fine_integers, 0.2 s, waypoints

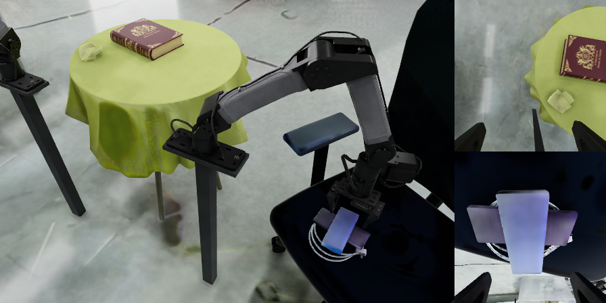R 98 -735 -146, -17 -3 -99, -14 -99 5, 87. L 275 387 318, 50 -1 -87, -2 -100 0, 92. Camera -530 -669 608, 64 31 -70, 45 -89 2
9795,-73506,-14636,30801,-2279,-2604,8715,27514,38736,31805,30263,-296,8055,9200

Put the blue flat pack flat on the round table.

9498,-72996,-14759,31043,-2197,-2860,8574,27514,38735,31810,30262,-298,8057,9200
